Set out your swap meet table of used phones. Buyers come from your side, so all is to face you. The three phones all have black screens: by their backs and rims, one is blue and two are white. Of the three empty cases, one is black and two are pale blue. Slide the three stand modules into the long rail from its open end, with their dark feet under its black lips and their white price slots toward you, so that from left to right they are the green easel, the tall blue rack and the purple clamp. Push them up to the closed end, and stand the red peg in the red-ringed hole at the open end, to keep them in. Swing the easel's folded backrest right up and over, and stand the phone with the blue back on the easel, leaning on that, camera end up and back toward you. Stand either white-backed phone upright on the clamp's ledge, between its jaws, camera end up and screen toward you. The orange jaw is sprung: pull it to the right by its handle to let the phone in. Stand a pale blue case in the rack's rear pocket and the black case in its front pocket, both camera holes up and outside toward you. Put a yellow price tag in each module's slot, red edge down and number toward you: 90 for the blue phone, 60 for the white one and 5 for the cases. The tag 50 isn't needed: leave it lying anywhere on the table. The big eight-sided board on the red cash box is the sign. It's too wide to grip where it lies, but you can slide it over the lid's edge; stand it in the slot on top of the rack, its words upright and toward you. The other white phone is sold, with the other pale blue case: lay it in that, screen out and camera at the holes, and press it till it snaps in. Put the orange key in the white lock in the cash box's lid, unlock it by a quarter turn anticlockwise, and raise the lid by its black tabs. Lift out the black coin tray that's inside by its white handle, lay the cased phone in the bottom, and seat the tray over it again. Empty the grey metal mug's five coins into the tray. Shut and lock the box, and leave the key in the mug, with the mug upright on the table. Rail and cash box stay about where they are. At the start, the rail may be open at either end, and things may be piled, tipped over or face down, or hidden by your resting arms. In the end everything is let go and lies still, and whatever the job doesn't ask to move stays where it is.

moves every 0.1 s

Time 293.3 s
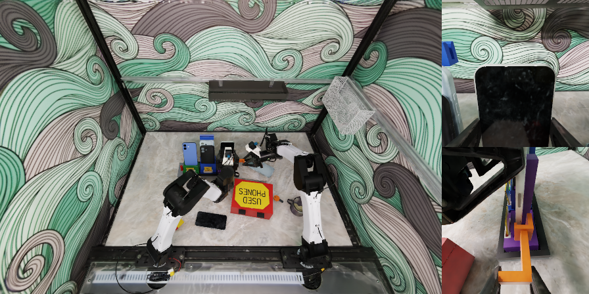C550 R528703393408539492499517599029 L507683398500495600600501500071

L498518499500498498490
L498518498500498498490
L498517498500498498490
L498516498500498498490
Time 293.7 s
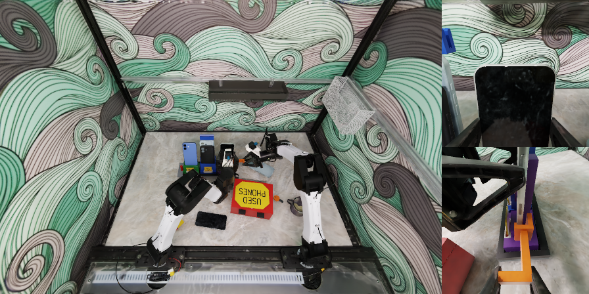C550 R528703393408539492499517599029 L507686398500495600600501500071

L499513498500498498490
L499511498501498498490
L499509498501498498490
L498509499500498498490
